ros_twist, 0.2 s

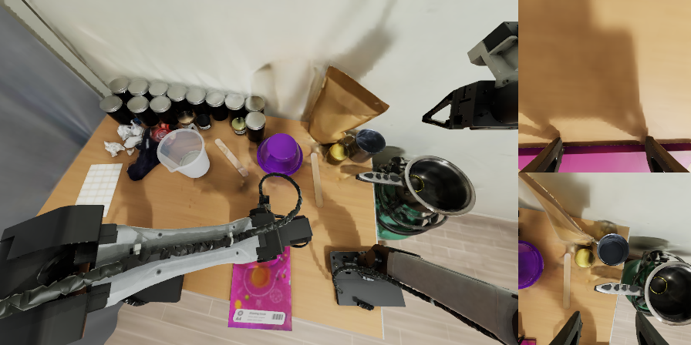R 287 -355 312, 48 0 -88, 1 -100 1, 51. L 69 -10 15, 2 -1 -100, -4 -100 1, 76. Camera 57 -2 572, 38 1 -92, 2 -100 0

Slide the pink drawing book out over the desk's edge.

right_twist: {linear: {x: 0.000, y: 0.000, z: 0.000}, angular: {x: 0.00, y: 0.00, z: 0.00}}
right_gripper: {position: 0.052}
left_twist: {linear: {x: -0.026, y: -0.003, z: 0.000}, angular: {x: -0.01, y: 0.01, z: -0.01}}
left_gripper: {position: 0.076}
